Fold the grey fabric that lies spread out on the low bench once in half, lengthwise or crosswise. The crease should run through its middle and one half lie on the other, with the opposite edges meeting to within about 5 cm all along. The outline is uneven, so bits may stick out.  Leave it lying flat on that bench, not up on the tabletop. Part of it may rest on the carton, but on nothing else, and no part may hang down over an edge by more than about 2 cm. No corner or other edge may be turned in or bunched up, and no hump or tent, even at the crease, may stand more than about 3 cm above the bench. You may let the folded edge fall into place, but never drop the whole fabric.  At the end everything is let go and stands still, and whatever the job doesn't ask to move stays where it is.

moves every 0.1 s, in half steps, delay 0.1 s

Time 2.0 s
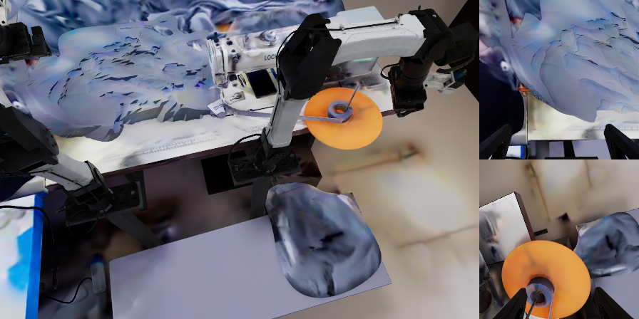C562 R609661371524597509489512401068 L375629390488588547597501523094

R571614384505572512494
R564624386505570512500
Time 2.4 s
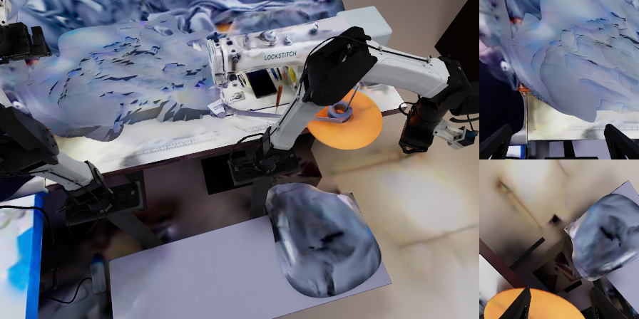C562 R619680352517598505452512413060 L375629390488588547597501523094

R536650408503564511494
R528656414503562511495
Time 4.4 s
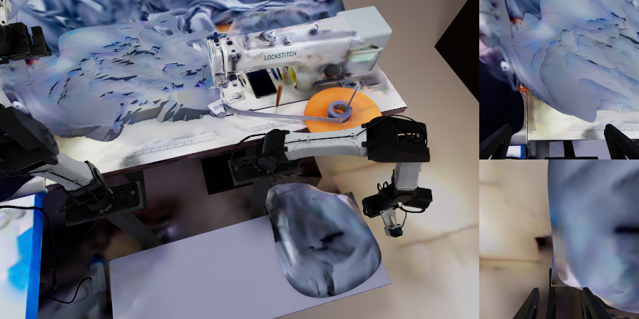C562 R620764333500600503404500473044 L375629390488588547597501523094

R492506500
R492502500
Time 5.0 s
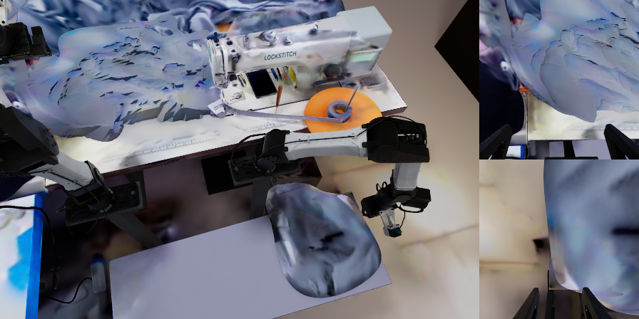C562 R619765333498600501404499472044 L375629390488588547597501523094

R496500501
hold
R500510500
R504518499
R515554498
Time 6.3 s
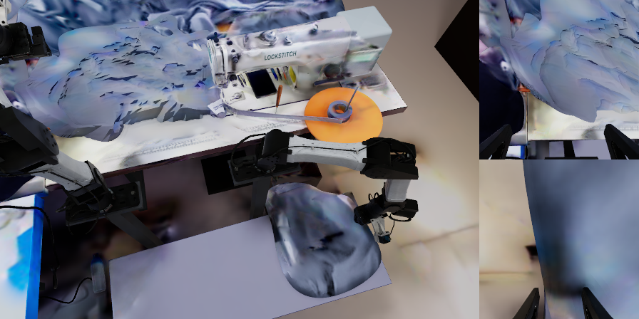C562 R620787333494600502404495472044 L375629390488588547597501523094

R513512499
R513510499500500494460
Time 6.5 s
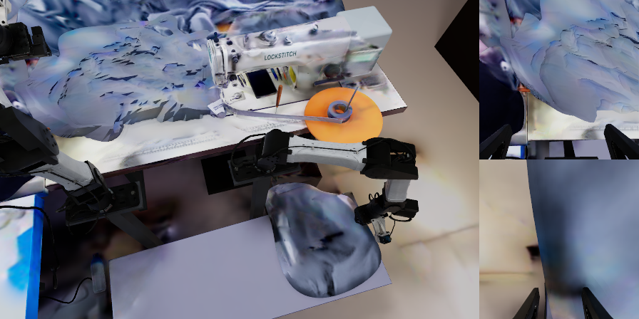C562 R620787333494600502404495472044 L375629390488588547597501523094

R513510499500500494460
R513512499500500494478
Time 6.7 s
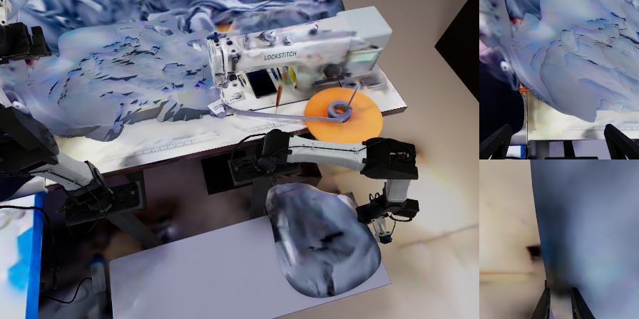C562 R621787333495600501404496472016 L375629390488588547597501523094

R502512499500502498491
R500510500500504498491
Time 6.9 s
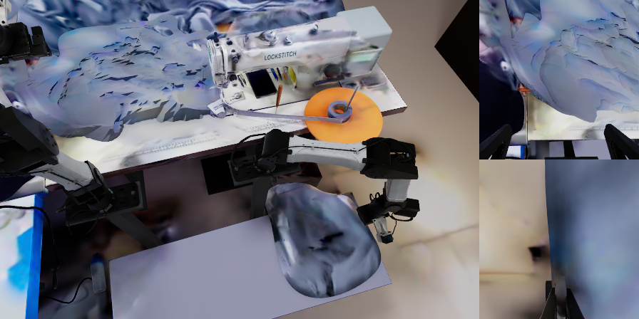C562 R622787333496600501404497471010 L375629390488588547597501523094

R500510500500504498491
R500510500
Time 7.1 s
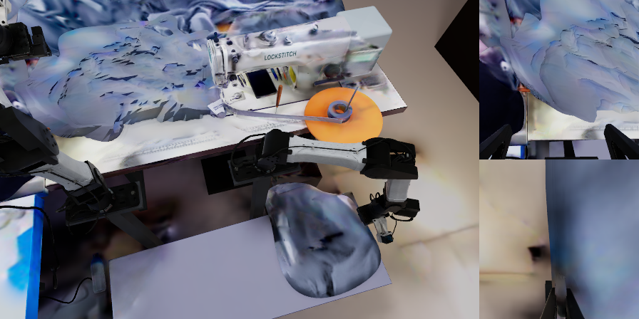C562 R622787333496600501404496471010 L375629390488588547597501523094

R500510502
R500510502
R500510502
R500510500
R500510500
R502508500
R500510502
R500510502
R500508500
R500508500
R500510502
R500510502
R501504502
R500498500
R503466503
R505434503
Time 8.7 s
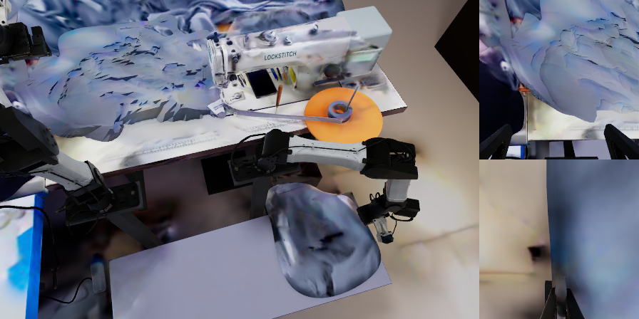C562 R622787333496600501405497470010 L375629390488588547597501523094

R505394503
R507356504
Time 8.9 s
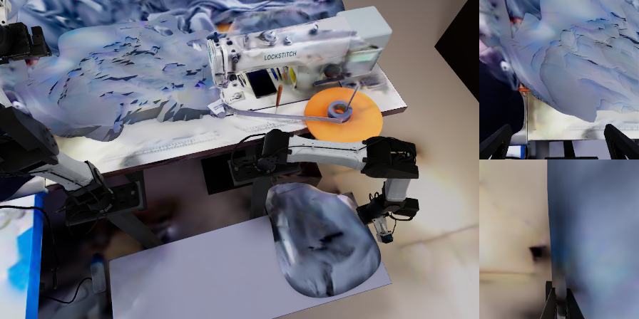C562 R622785333498600501404498470009 L375629390488588547597501523094

R503336503500504502492
R501326502
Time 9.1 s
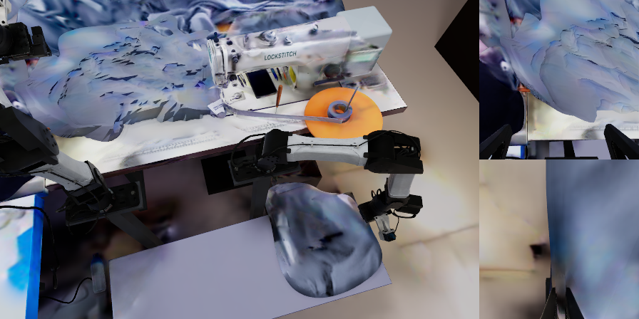C562 R620777332497600500404497471009 L375629390488588547597501523094

R492324498500502494492
R489324493499500487492
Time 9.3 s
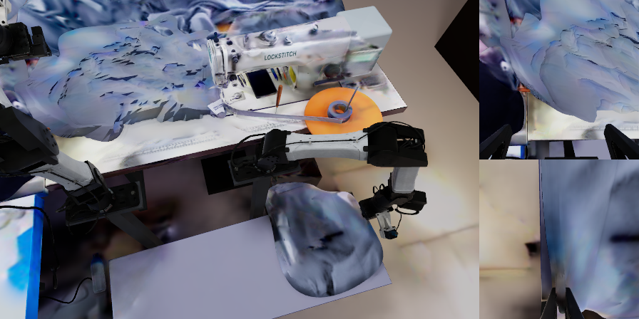C562 R616768332492600498404492472009 L375629390488588547597501523094

R473336485499500479492
R462350478500500475492
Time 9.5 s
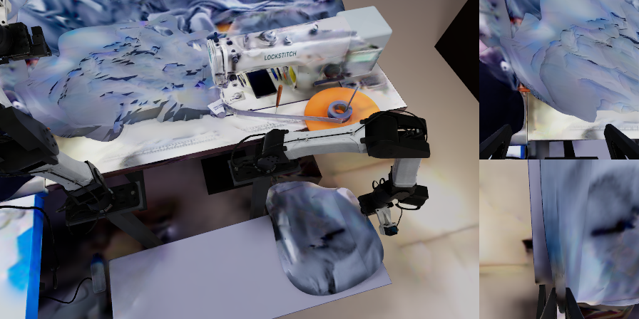C562 R611758332492600497404491473009 L375629390488588547597501523094

R447378472500498469492
R442398467499496465492
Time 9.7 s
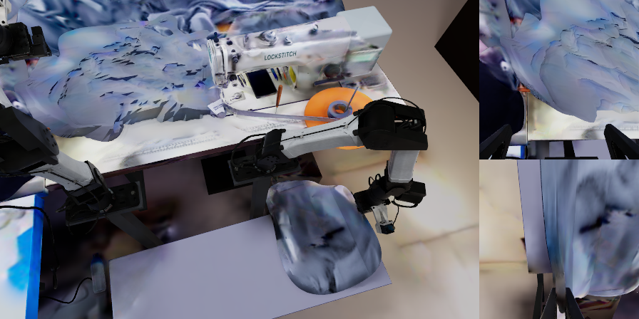C562 R604750331494600497404493474009 L375629390488588547597501523094

R440426466498494460492
R439448464498494458492
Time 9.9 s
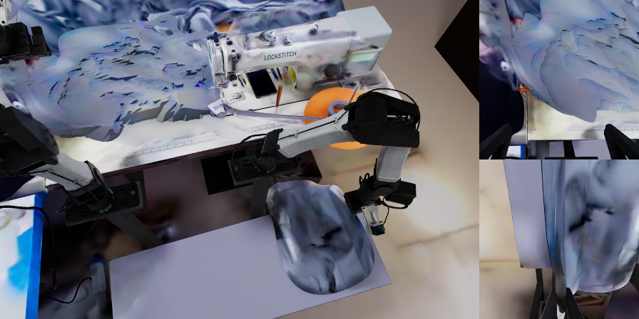C562 R594744328498600497403497476009 L375629390488588547597501523094

R441474464496492460492
R439494464493490463492
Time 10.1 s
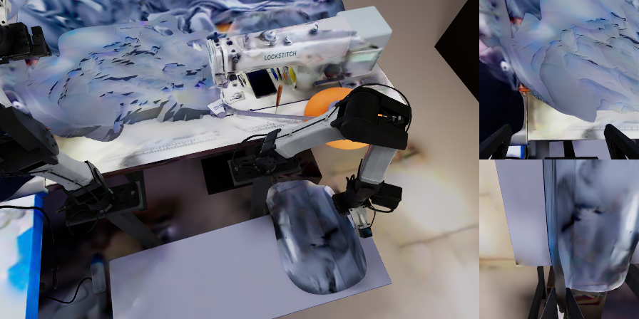C562 R586743326505600498402504478009 L375629390488588547597501523094

R443514465488486468492
R443528465485484471492
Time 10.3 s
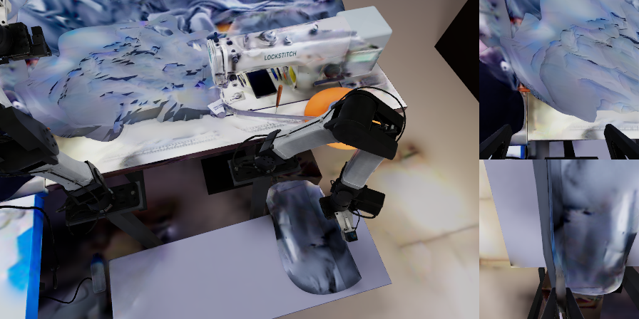C562 R577744324510599498402510481009 L375629390488588547597501523094

R445546465481482479492
R443558465479484486492
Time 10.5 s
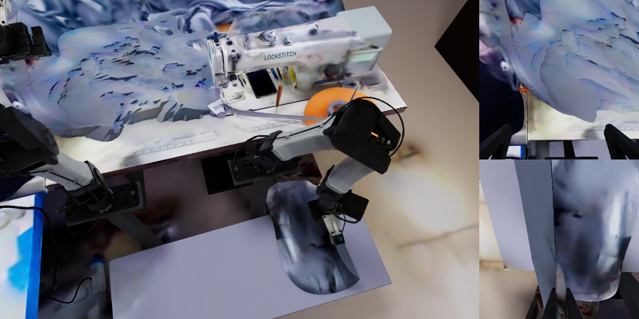C562 R571747323516599497403516481009 L375629390488588547597501523094

R436568461473486499492
R423572454466488510492
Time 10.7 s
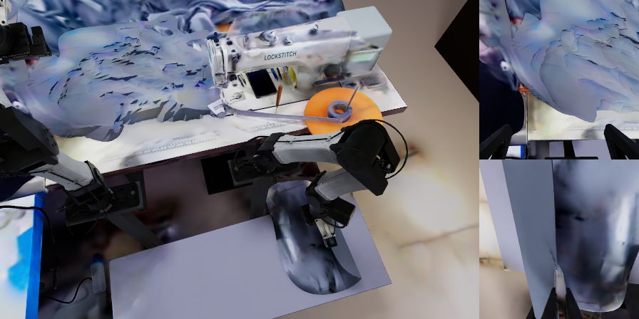C562 R568753322523597496404522480009 L375629390488588547597501523094

R425574454463488517492
R449568458464482513492
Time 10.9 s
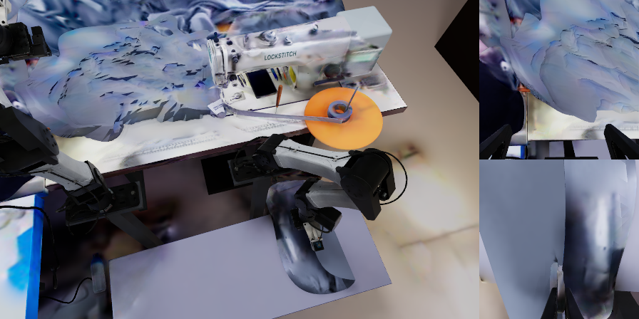C562 R559762320516598491403515483009 L375629390488588547597501523094

R471566460466480512492
R477566461466482514492
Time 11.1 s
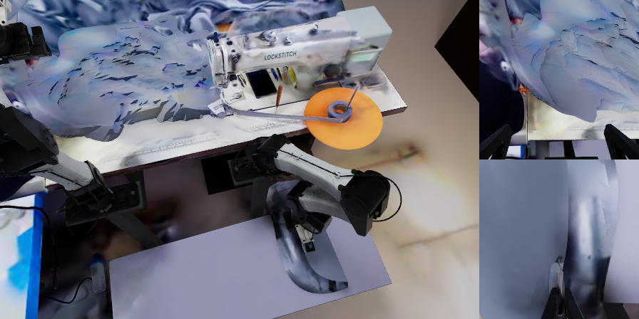C562 R554768318514598486402511481009 L375629390488588547597501523094

R481556462469484517492
R486546466473486516492
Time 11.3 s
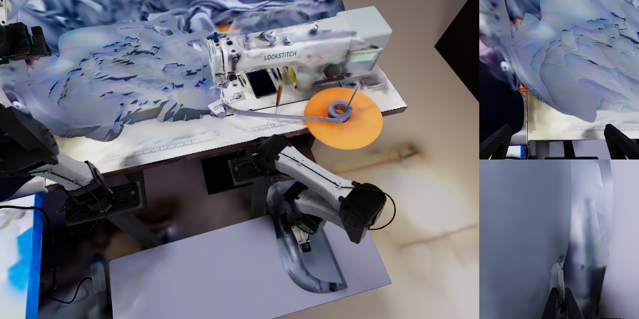C562 R550775318510598481402506480009 L375629390488588547597501523094

R513518466478486505492
R530496462481486495492
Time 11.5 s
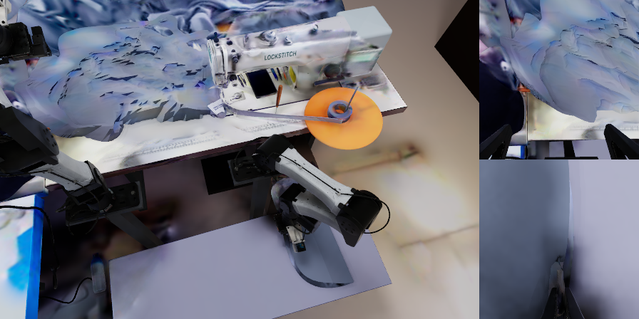C562 R546780318503598479402499479009 L375629390488588547597501523094

R538488464484488492492
R536488464486490490492
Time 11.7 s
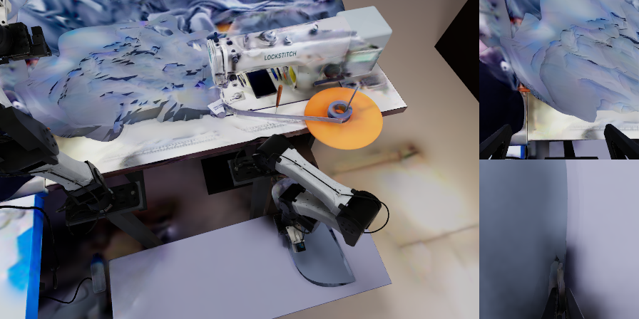C562 R545781318502597477403496478009 L375629390488588547597501523094

R536490464486490490492
R536488464486490490492
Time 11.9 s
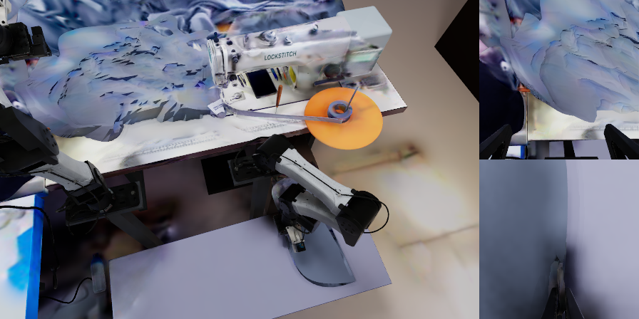C562 R545782318502597477403496477009 L375629390488588547597501523094

R536486464486490490535
R536486466486490490535
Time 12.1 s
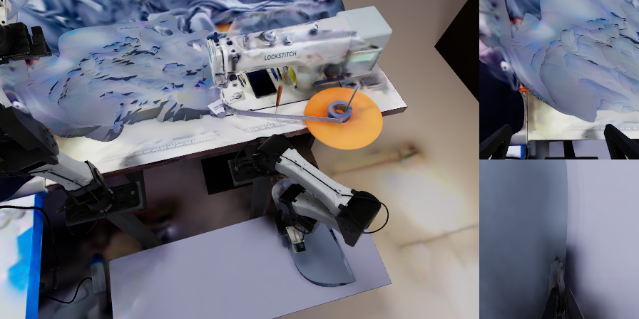C562 R546782318502597477403496477014 L375629390488588547597501523094

R533486467488490491524
R525486475491492496500
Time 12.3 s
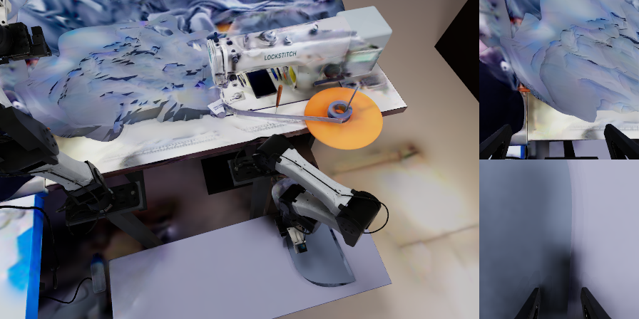C562 R547782317504597475403498477042 L375629390488588547597501523094

R519488482495494497500
R516490486494496499500
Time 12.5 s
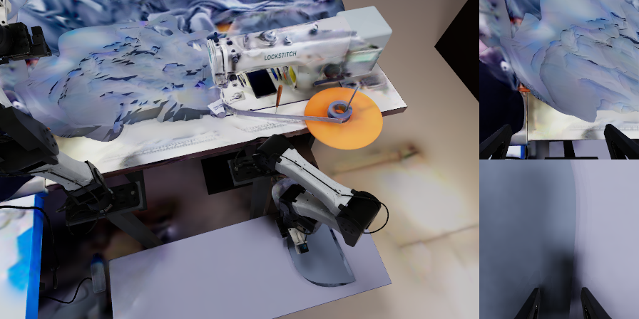C562 R548781315505596473403498475043 L375629390488588547597501523094

R511492488
R505496495
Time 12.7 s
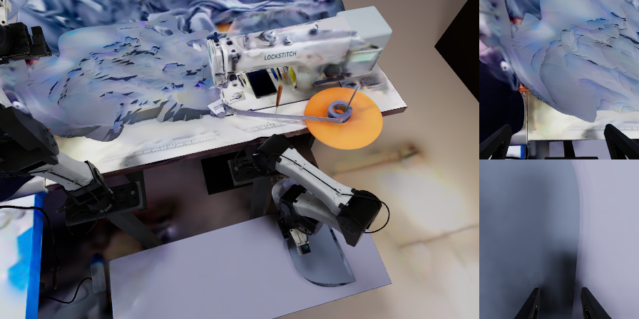C562 R550781314507596472404499473043 L375629390488588547597501523094

hold
hold
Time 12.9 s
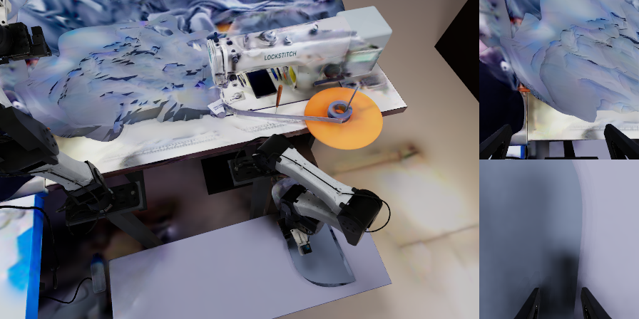C562 R550780314507596471404499473043 L375629390488588547597501523094

hold
hold
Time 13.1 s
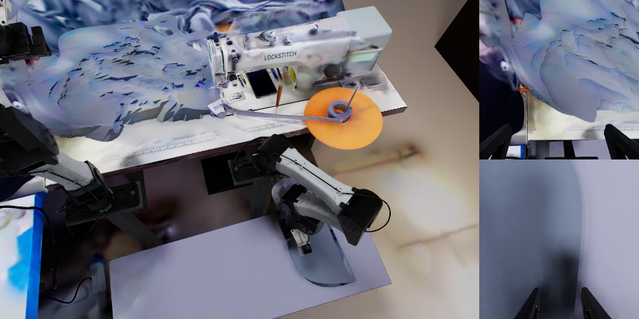C562 R550780314507595471404499473043 L375629390488588547597501523094

R498490501504502501500
R498482501506502501500
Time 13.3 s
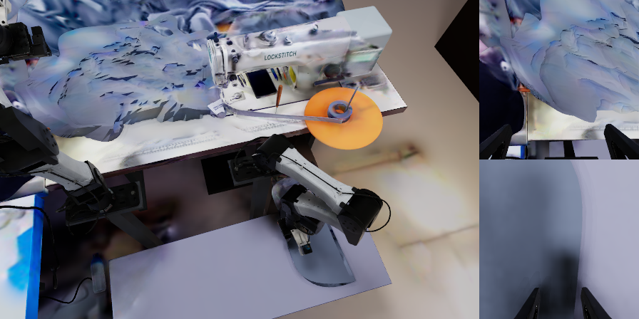C562 R550780313507595471404499473043 L375629390488588547597501523094

R507448506516500504500
R513422516527500507500
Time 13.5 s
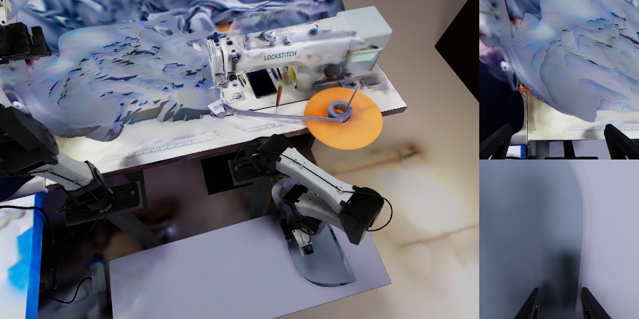C562 R551778312507595471404499473043 L375629390488588547597501523094

R531408524535500509500
R541416535539500510500
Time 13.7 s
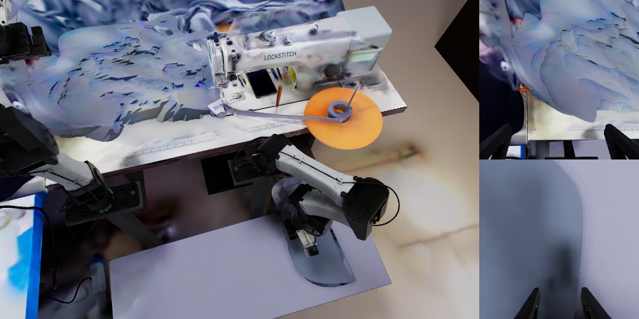C562 R555770310507596473404499472043 L375629390488588547597501523094

R542434556546502516500
R538448571550502521500
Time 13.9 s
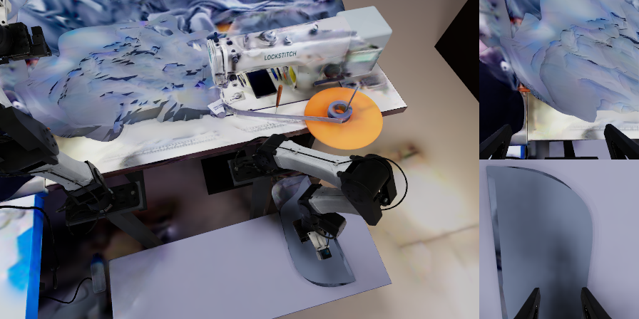C562 R562761308509597476404502471043 L375629390488588547597501523094

R535460575549504525500
R537462567544506523500
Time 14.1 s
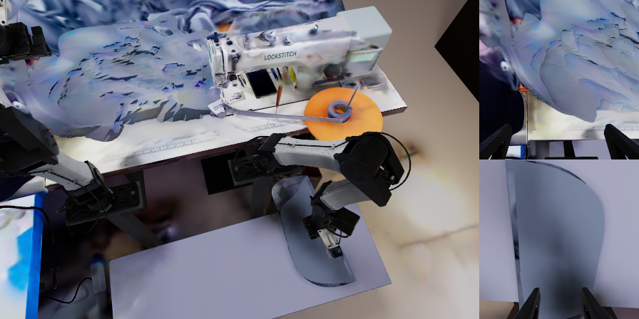C562 R569756311507598484405502469043 L375629390488588547597501523094

R514478559536508521500
R491488551530508518500
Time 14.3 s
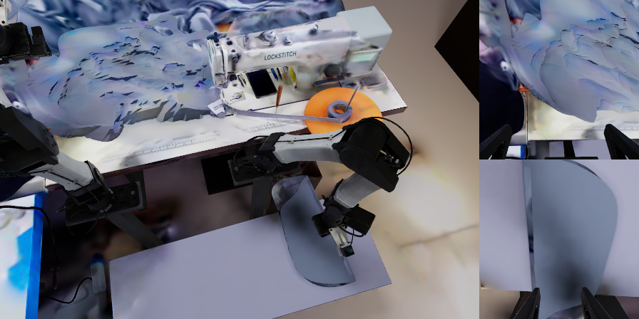C562 R575752313505599491405502469043 L375629390488588547597501523094

R473498541523510514500
R476502531518508511500
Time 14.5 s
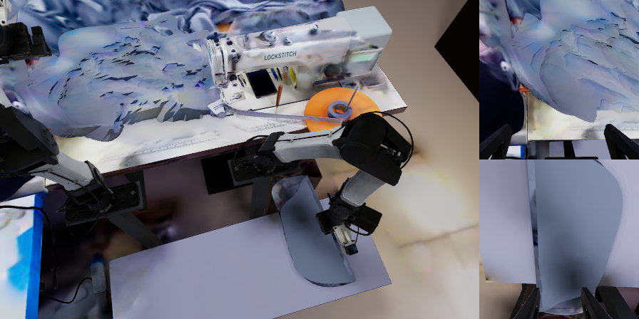C562 R575752316501600495405500470043 L375629390488588547597501523094

R487500519513506505500
R495500513510504502500
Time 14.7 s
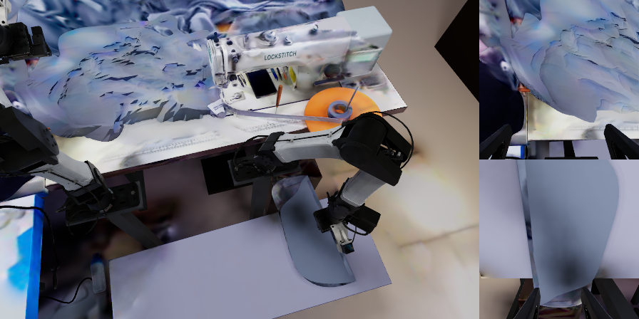C562 R573752317498600498404498471043 L375629390488588547597501523094

R498500510508504500500
R500500508506504500500
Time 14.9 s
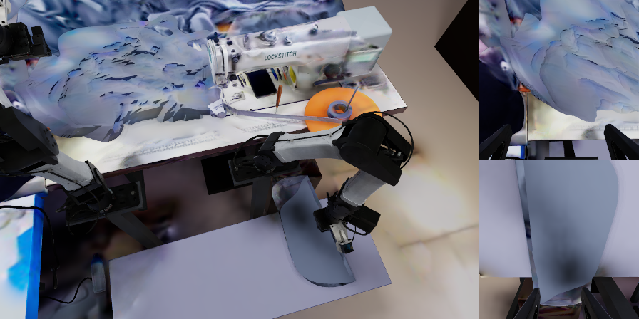C562 R573752318498600499404497471043 L375629390488588547597501523094

R500500506506504500500
R501500504
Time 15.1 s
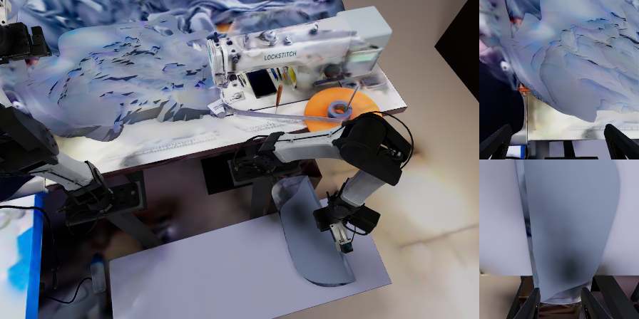C562 R573752319498600500404498472043 L375629390488588547597501523094

hold
hold
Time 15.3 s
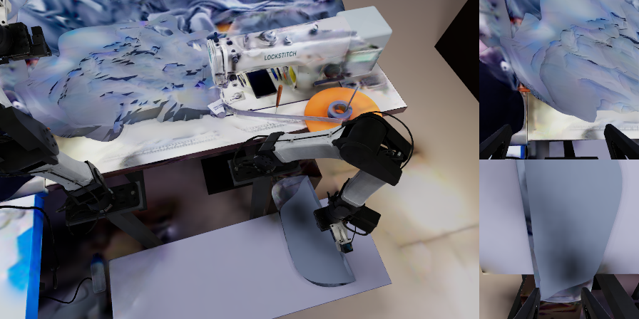C562 R573752319498600502404499472043 L375629390488588547597501523094

hold
hold
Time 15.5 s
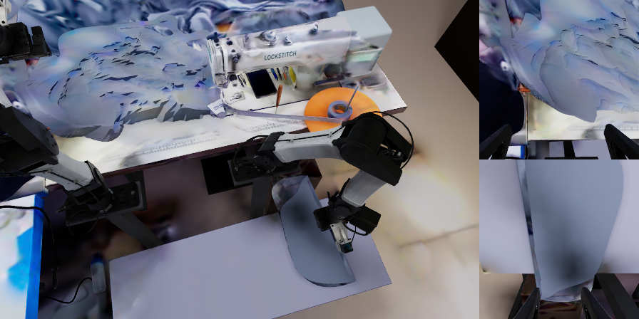C562 R573752319498600502404499472043 L375629390488588547597501523094

hold
hold
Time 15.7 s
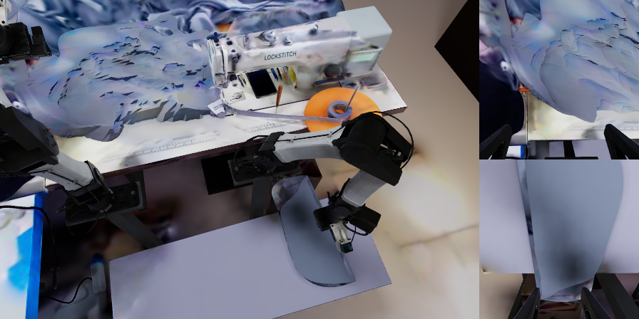C562 R573752319498600502404499472043 L375629390488588547597501523094

hold
hold
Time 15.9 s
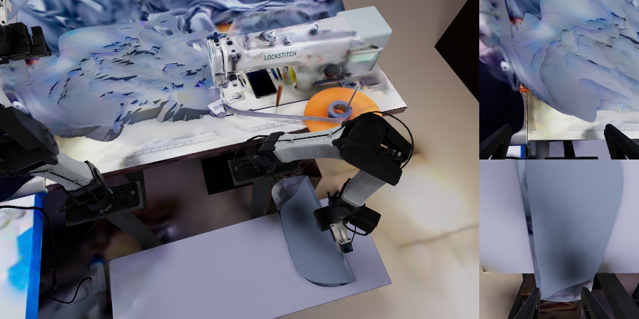C562 R573752319498600502404499472043 L375629390488588547597501523094

hold
hold
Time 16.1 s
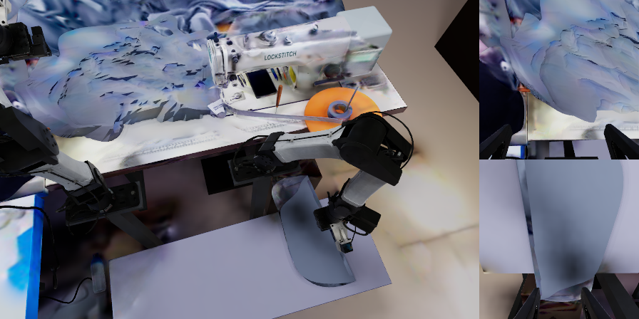C562 R573752319498600502404499472043 L375629390488588547597501523094

hold
hold
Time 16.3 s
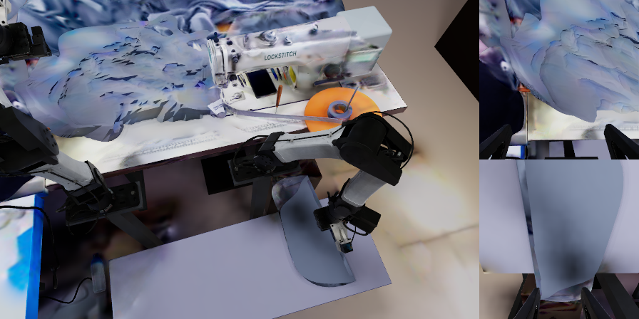C562 R573752319498600502404499472043 L375629390488588547597501523094

hold
hold
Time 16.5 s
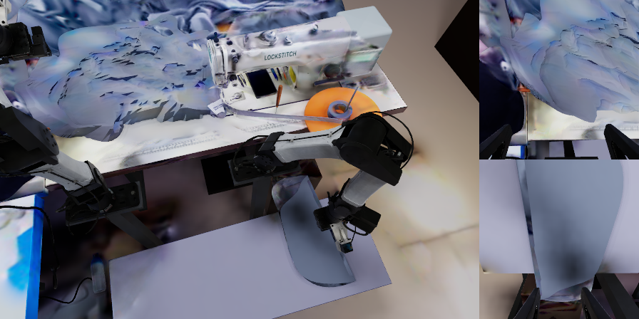C562 R573752319498600502404499472043 L375629390488588547597501523094

done
